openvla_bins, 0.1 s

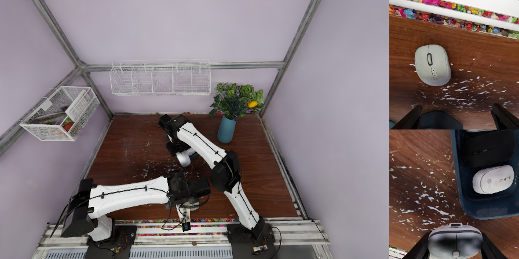R -75 115 753, -3 55 83, 84 -44 32, 55. L -55 299 638, -5 48 88, -98 15 -13, 86. Camera 798, 0 -63 -78

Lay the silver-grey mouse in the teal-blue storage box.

126 123 132 134 124 119 103 127 130 128 127 127 127 249
